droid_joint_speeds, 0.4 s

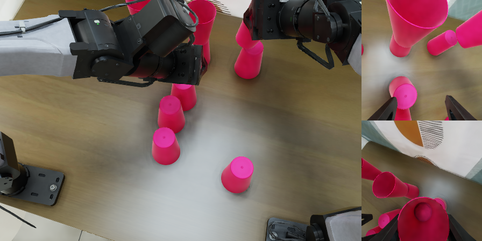R joints 24 80 68 -33 -9 7, 350 -123 205, 56 43 -71, 41 -89 -21, 61. L joints -56 87 63 -28 -11 -51, 259 0 141, 50 -38 -78, -12 -92 37, 64. Camera -96 -68 705, 39 9 -92, 21 -98 -1

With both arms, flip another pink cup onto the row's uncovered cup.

[0.01, 0.11, 0.02, 0.07, 0.11, -0.13, 0.36, -0.03, 0.13, 0.14, -0.16, -0.08, 0.05, 0.31]
